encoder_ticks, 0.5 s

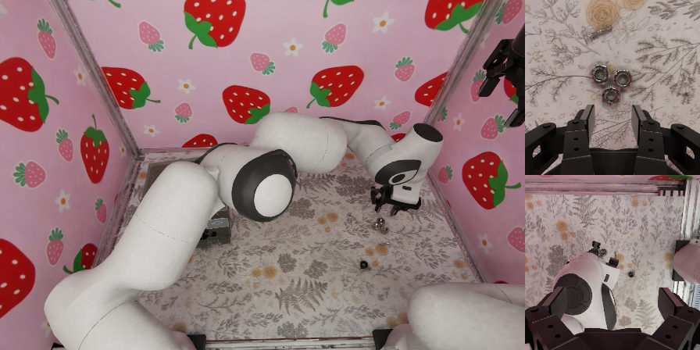R joints -4 -38 -6 -122 -4 84 35, 321 -385 519, 0 0 -100, -100 -1 0, 85. L joints -36 57 -33 -73 32 121 80, 390 -331 74, 0 0 -100, 32 95 0, 36. Camera -114 53 866, 64 0 -77, -2 -100 -2
2003,1611,1978,659,2002,3002,2446,85,1636,2694,1676,1217,2411,3424,2959,36

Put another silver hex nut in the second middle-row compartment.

2003,1611,1978,659,2002,3002,2446,85,1629,2699,1679,1231,2409,3416,2965,36
